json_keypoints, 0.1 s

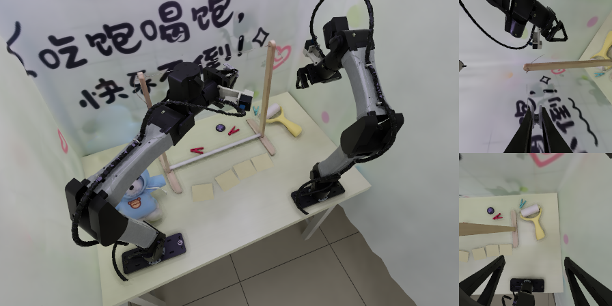R 277 -357 302, 47 0 -88, 0 -100 0, 93. L 253 -60 431, 50 -86 -7, -3 6 -100, 15. Camera -295 157 878, 55 -20 -81, -35 -94 0
{"right": {"points": [220.5, -357.3, 408.1, 277.1, -300.6, 302.4, 276.7, -413.8, 302.1]}, "left": {"points": [192.4, 43.2, 439.1, 252.1, -59.3, 413.7, 253.3, -61.2, 448.9]}}

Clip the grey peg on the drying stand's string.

{"left": {"points": [195.2, 41.7, 449.0, 255.4, -61.6, 430.8, 255.8, -62.3, 460.9]}}
